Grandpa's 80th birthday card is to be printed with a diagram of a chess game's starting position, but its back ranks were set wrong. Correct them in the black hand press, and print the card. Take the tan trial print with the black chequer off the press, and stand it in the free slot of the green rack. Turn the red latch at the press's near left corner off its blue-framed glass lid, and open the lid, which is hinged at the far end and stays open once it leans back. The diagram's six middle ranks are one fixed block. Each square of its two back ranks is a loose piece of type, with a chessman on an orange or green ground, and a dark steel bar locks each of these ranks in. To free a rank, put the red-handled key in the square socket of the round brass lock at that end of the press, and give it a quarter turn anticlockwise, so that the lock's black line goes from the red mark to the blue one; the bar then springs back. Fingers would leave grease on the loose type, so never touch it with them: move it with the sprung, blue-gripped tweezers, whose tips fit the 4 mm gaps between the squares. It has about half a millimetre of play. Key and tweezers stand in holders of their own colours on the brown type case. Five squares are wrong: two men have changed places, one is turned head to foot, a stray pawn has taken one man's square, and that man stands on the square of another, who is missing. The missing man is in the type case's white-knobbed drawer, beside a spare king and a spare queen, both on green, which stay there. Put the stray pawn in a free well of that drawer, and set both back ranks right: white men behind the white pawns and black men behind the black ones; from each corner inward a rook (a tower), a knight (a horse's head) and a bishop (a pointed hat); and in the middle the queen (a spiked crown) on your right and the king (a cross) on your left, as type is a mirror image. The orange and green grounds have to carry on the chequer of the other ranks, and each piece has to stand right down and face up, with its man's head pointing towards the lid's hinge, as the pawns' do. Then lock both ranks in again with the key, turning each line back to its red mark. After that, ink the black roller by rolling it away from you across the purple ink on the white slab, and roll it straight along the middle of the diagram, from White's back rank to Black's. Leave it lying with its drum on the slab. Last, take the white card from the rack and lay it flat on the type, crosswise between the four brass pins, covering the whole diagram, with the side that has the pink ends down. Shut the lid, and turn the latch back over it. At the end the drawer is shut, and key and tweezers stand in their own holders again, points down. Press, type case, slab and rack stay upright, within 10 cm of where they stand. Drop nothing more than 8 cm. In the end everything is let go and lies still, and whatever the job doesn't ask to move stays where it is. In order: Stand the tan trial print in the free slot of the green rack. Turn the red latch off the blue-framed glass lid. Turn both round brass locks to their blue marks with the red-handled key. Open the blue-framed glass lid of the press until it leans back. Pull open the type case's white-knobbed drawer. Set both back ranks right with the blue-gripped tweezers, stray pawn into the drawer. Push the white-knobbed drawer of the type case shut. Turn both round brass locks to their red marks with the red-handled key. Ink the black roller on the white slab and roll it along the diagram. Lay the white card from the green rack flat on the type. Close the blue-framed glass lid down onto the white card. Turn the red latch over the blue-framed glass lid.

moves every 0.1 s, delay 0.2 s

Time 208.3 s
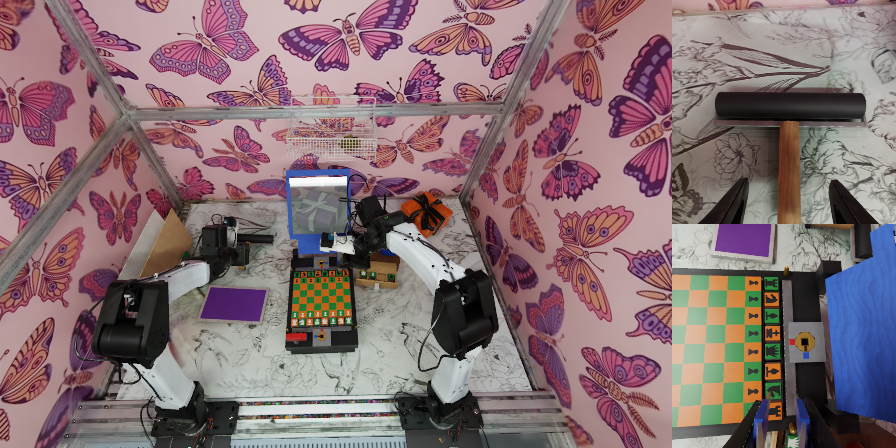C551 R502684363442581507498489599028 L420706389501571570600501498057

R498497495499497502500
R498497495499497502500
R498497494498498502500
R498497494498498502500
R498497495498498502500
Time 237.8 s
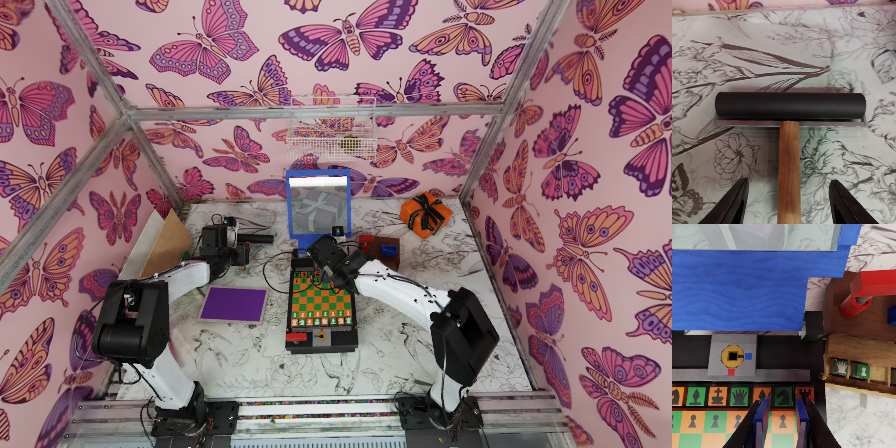C551 R503687362498579561600498506028 L420706389501571570600501498057

R501498500
R502495500501500501500
R502492499
R503489498
R504483497
R504477497
R514472501501501502500
R524469505502503503500
R537476506502504503500
R546483507501505503500
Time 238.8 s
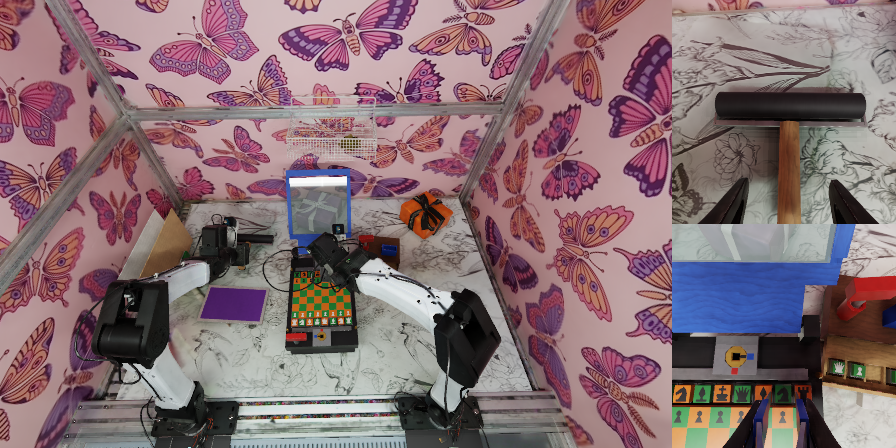C551 R503684362498579561600499505028 L420706389501571570600501498057

R546493505499504501500
R544499504499503501500
R542500504499502501500
R541499504499502501500
R540496509501502502500
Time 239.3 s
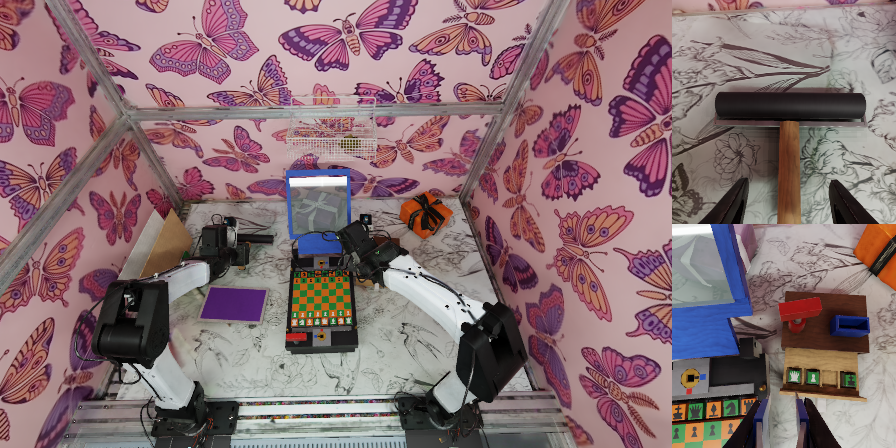C551 R519679365502578563600501497028 L420706389501571570600501498057

R539496513501502502500
R538498514501501502500
R529502522501500501500
R520504529
R512507533
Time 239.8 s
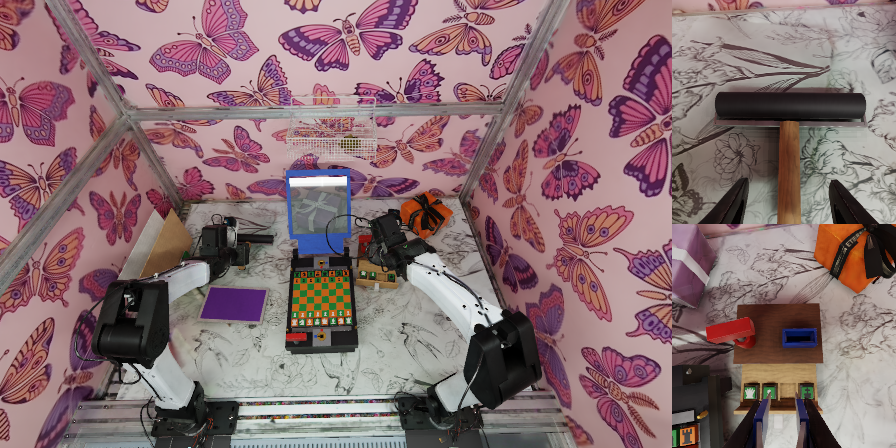C551 R538679371507578562599501488028 L420706389501571570600501498057

R506506529501497501500
R503501527502498501500
R501497525503498501500
R502497525503498501500
R503500521
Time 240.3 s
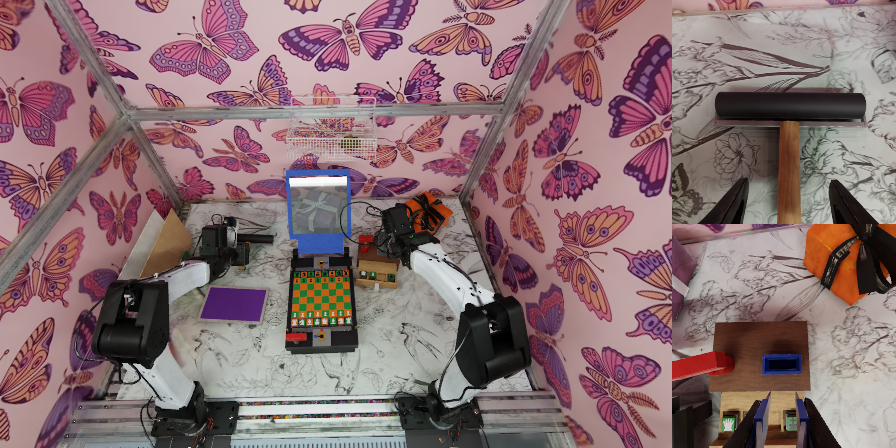C551 R544683380508579561599500487028 L420706389501571570600501498057

R502503514
R500503510
R500503508
R500505505
R501509503499499501500
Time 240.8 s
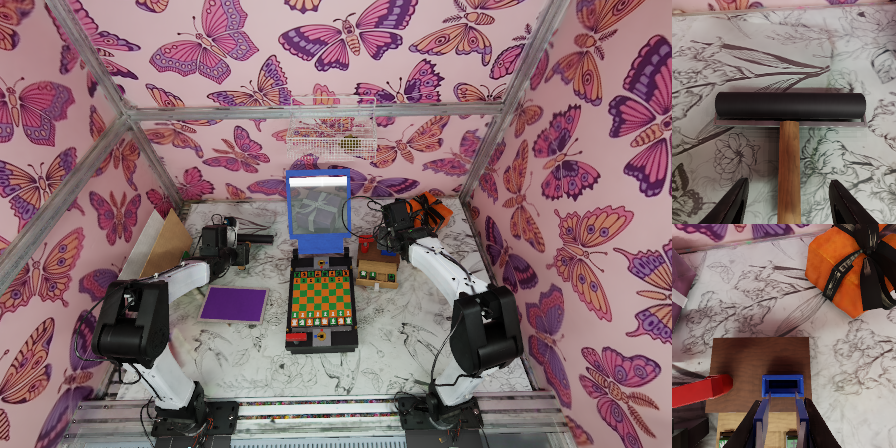C551 R544684385508578562599500488028 L420706389501571570600501498057

R502513501
R502514500
R502513499
R502510500
R502508500
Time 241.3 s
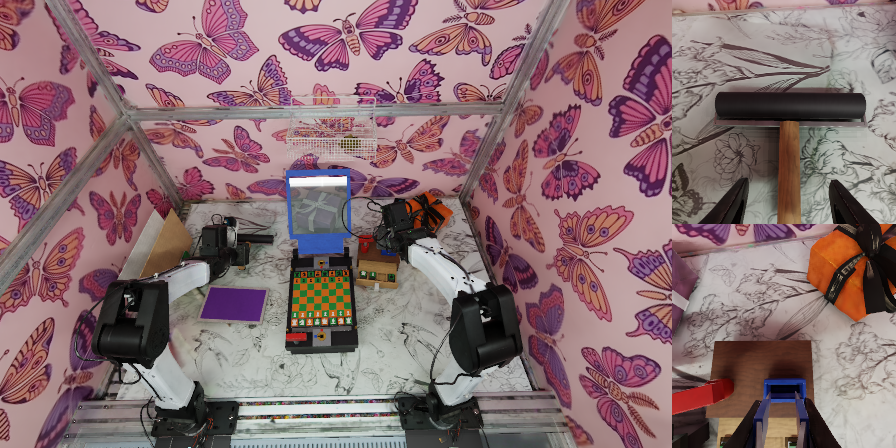C551 R544685386507577563599500488028 L420706389501571570600501498057

R502508500
R502508500
R502507500
R501504500
R500502500
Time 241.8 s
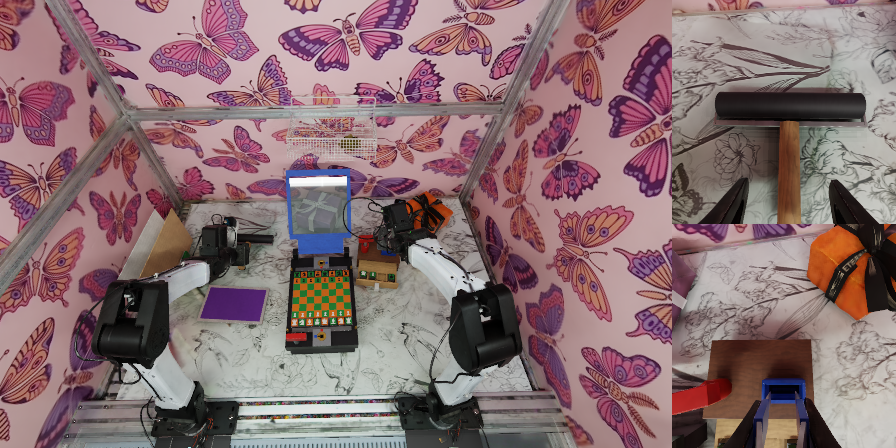C551 R544687386507578562599501488028 L420706389501571570600501498057

hold
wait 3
R500502500
R500504501499501499500
R501506502
R501507503498501499500
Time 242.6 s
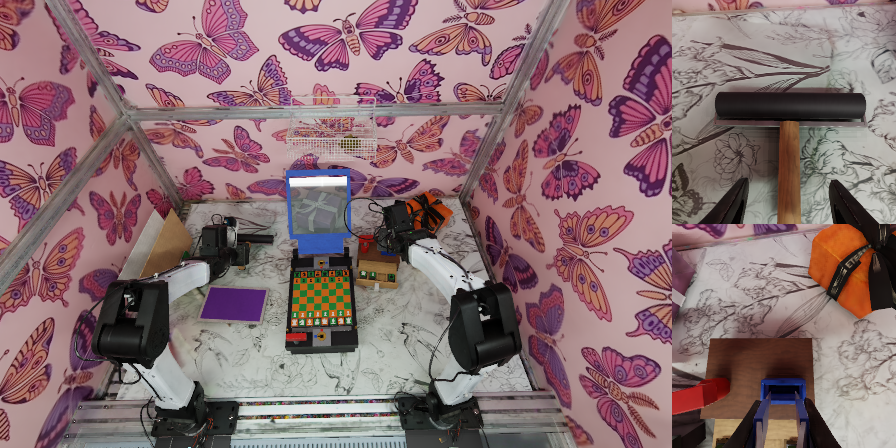C551 R544688386506578562599501489028 L420706389501571570600501498057

R501506503
R501505503498501499500
R501505503
R501507502498501499500
R501505501
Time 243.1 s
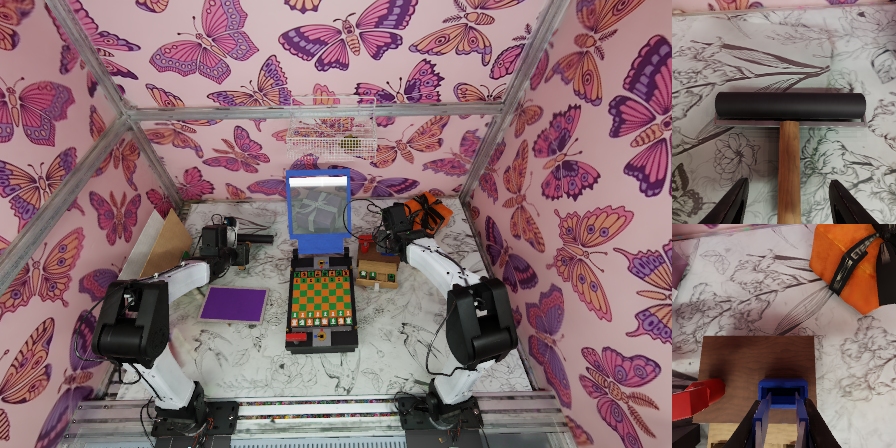C551 R544691386507580560599500489028 L420706389501571570600501498057

R500503502
R500503502498501499500
R500504503500501499500
R500504503501501500500
R500503502
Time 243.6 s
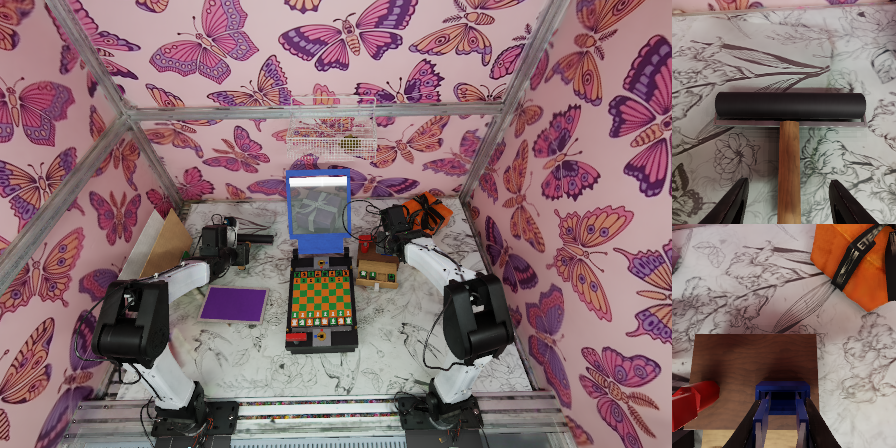C551 R544695387507581558599499489028 L420706389501571570600501498057

R501505500
R501506499
R501503500
hold
hold
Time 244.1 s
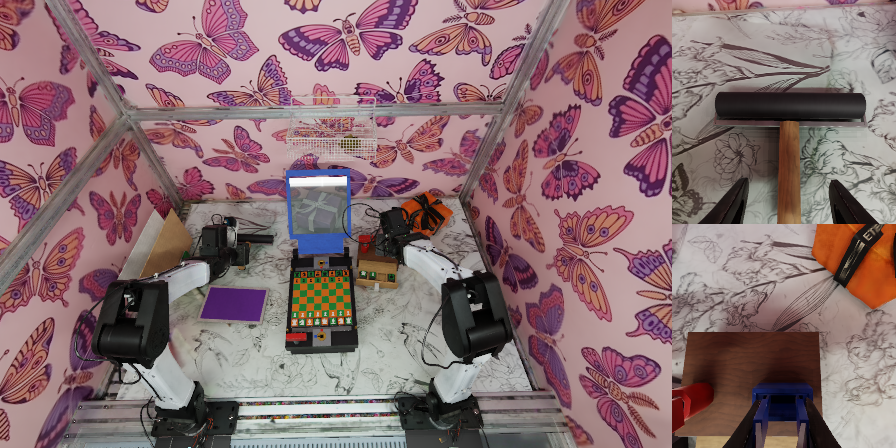C551 R544697387507581558599499489028 L420706389501571570600501498057

hold
R501499499500501499528
R501499499500501499528
R501499499500501499515
hold
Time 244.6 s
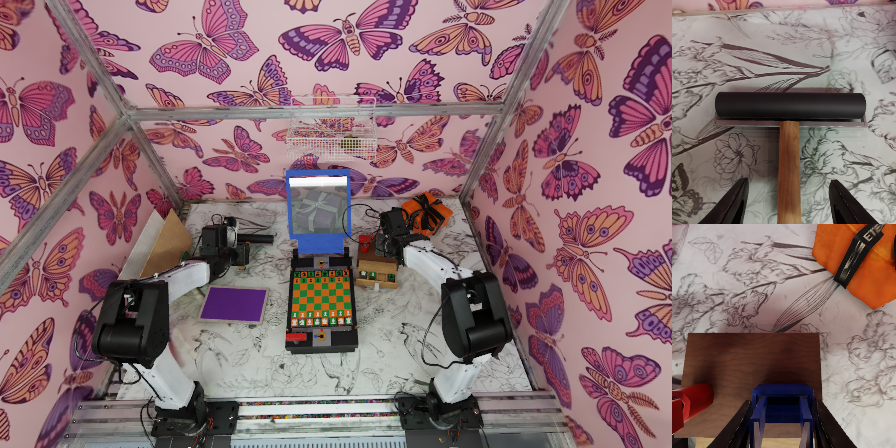C551 R544697387507581559599499489048 L420706389501571570600501498057

hold
hold
hold
hold
hold
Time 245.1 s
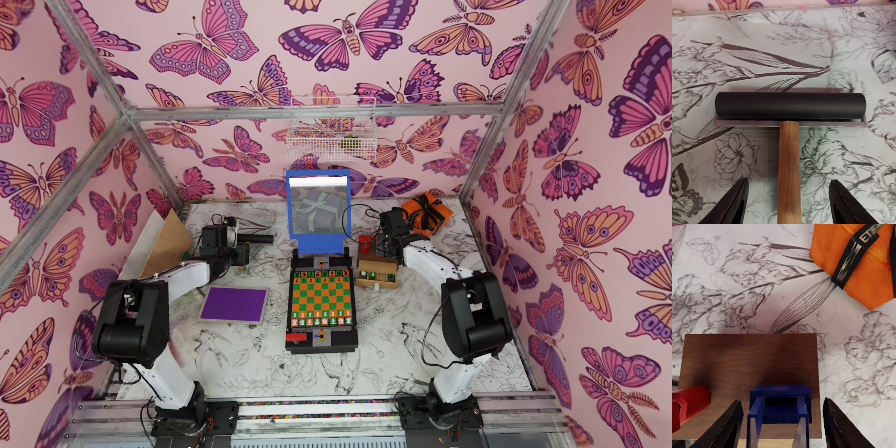C551 R545697387508580559599498488056 L420706389501571570600501498057

hold
R499498487
R497496474
R494493463504501500500
R490487460508501500500
R487491462512501500500
R485494468515501500500
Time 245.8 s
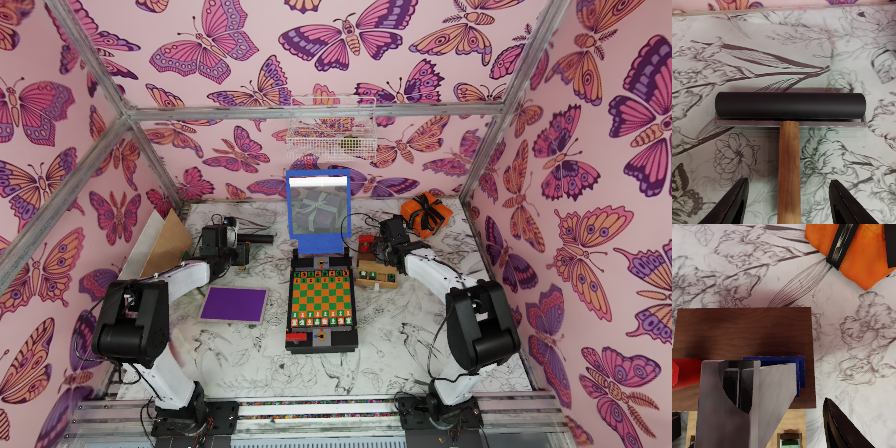C551 R545699378510581558599497488056 L420706389501571570600501498057

R485498470517501500500
R488495482515502501500
R487495485518503502500
R484496486522504502500
R482501480523503502500
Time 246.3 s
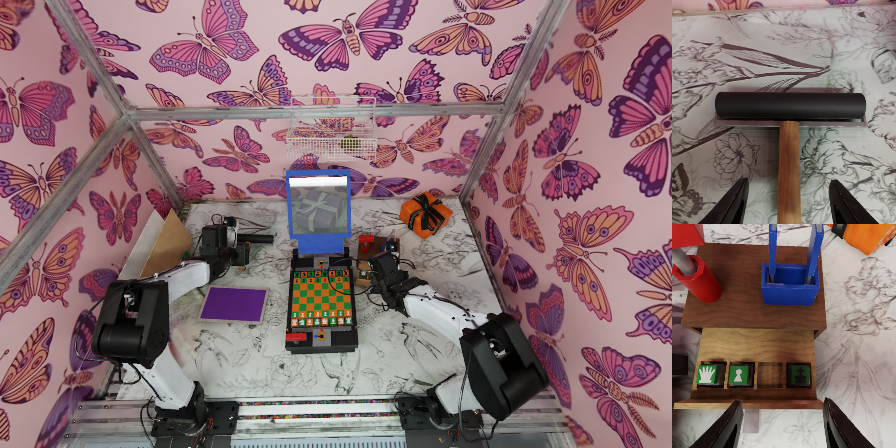C551 R540702361511575566599495489056 L420706389501571570600501498057

R482503486524504504500
R483499497526506506500
R483497503525506508500
R488493507519505507500
R494493509513504506489
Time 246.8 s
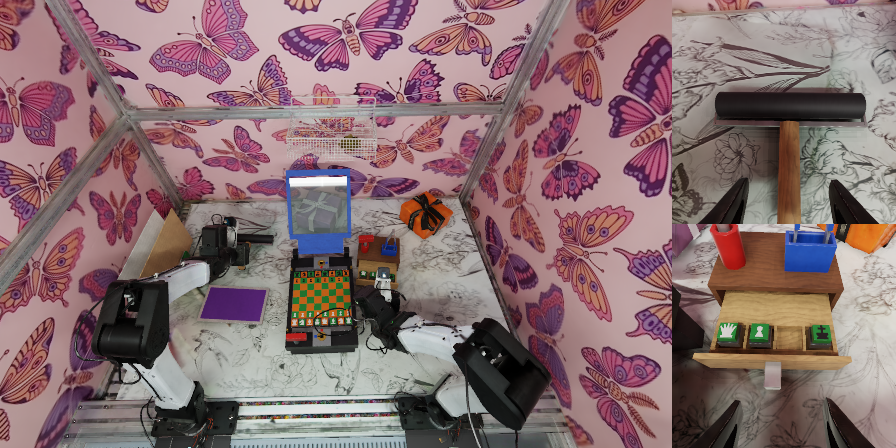C551 R533709351511560579599496490056 L420706389501571570600501498057

R497494509508503504489
R499503505504502502494
R501507502501501500500
R501508501500500499500
R501506502
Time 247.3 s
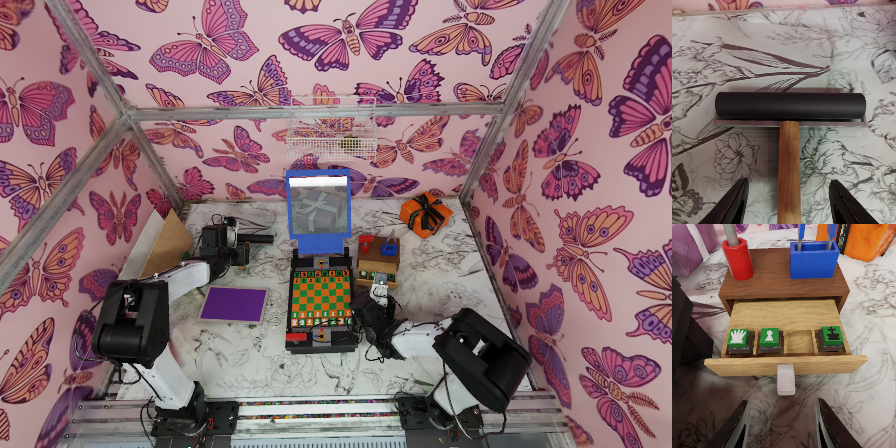C551 R531710352511552585599500487045 L420706389501571570600501498057

R500507502500500499500
R500508501499499499500
R500506501
R500502502
hold
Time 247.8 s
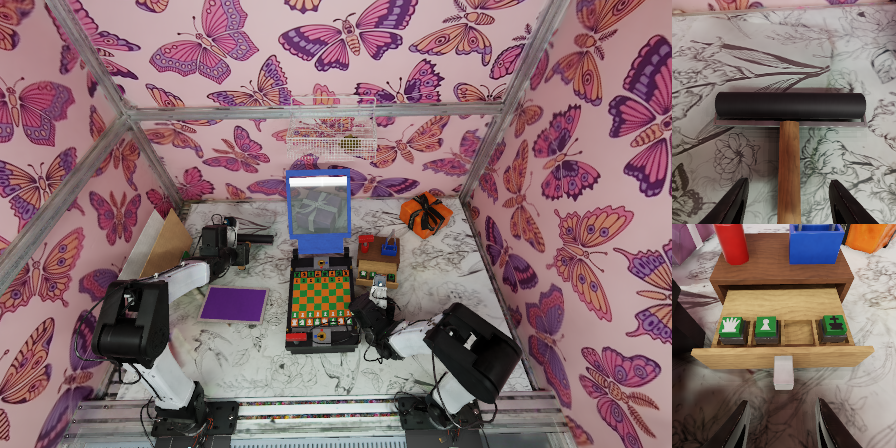C551 R532714352512553584599499487045 L420706389501571570600501498057

hold
hold
R499501501
R499502500
R499502500
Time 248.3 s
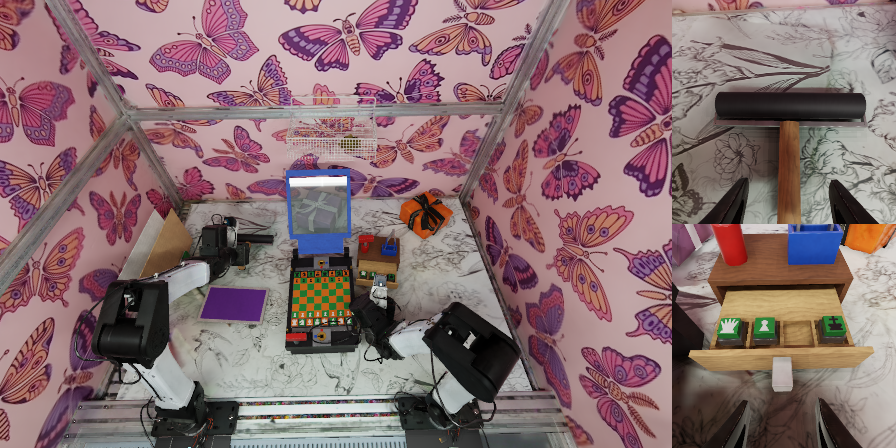C551 R532714352512553584599499486045 L420706389501571570600501498057

hold
hold
hold
hold
R500499512501500501500
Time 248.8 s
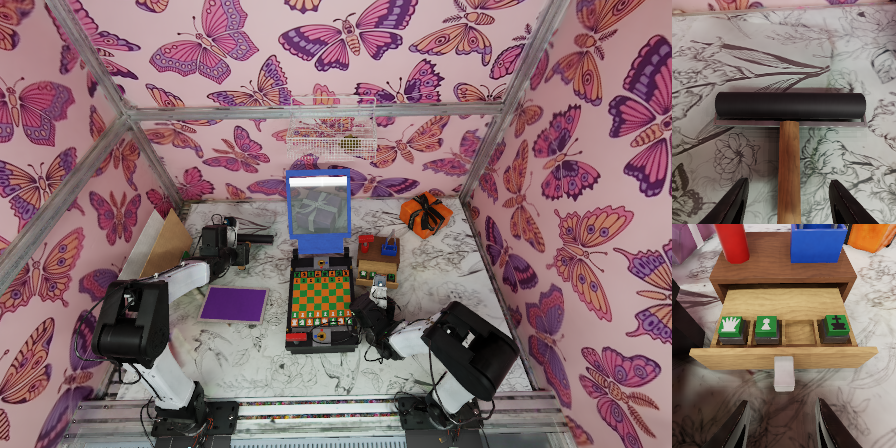C551 R532714352511553584599499487045 L420706389501571570600501498057

R500499523501499502500
R501499531
R497494535502498502500
R494490536503497502500
R494490535503497502500
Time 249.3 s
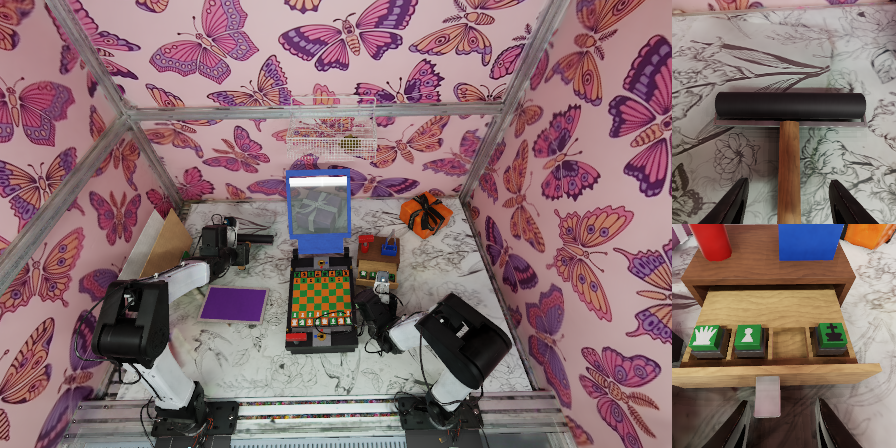C551 R535717358513555583599498486045 L420706389501571570600501498057

R495491534503498502500
R495491531503498502500
R494491527503498502500
R494491519503498502500
R494491517503498502500
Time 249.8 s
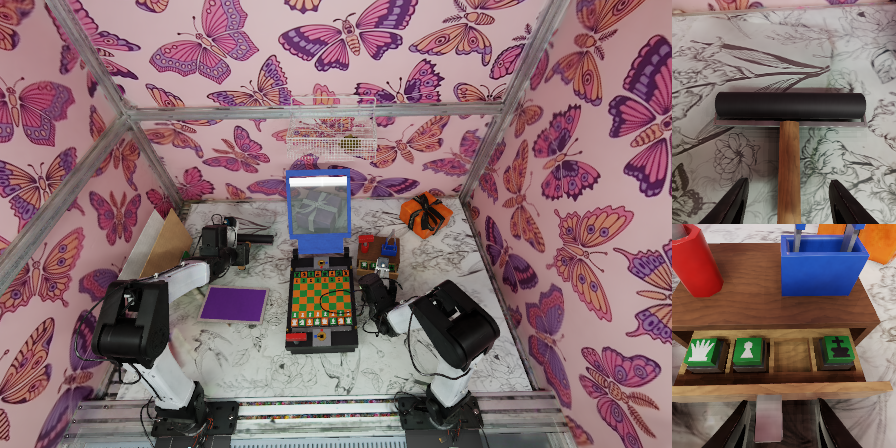C551 R536717368513555583599498486045 L420706389501571570600501498057

R495490516503499502500
R495490518504499502500
R496490517504500502500
R496490517504500502500
R497490517504500502500
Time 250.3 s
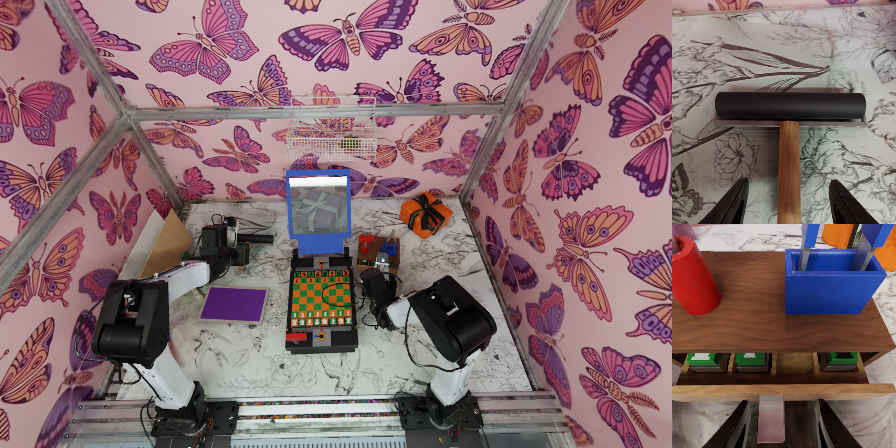C551 R536717372512555583599498487045 L420706389501571570600501498057

R497490516503500501500
R496490514503500502500
R496490511503500502500
R496492509503500502500
R496492508503500501500
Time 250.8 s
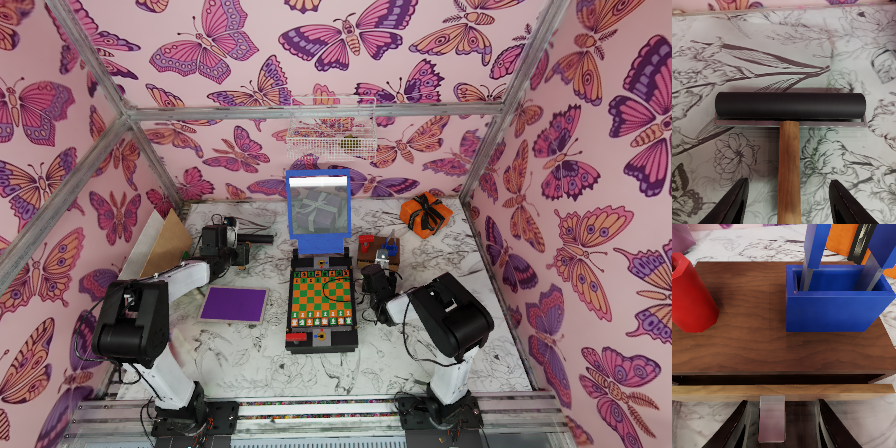C551 R536716375512555583599498487045 L420706389501571570600501498057

R496492508503501501500
R496492508503501501500
R497493507503501501500
R498494504
R499495504
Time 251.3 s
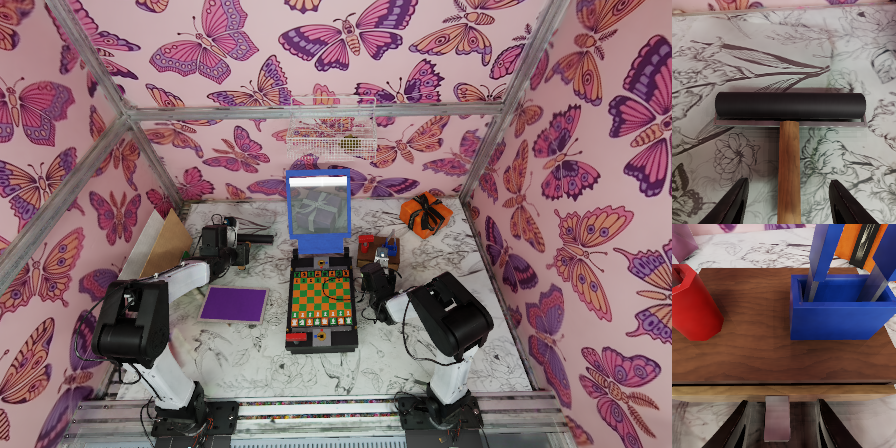C551 R536716376511554583599498488045 L420706389501571570600501498057

R499495504
R499495504
R499494488499500499500
R499493473496500498500
R502494474496501497500
R500490473488499498500
R501491475480497498500
R496479484474494499508
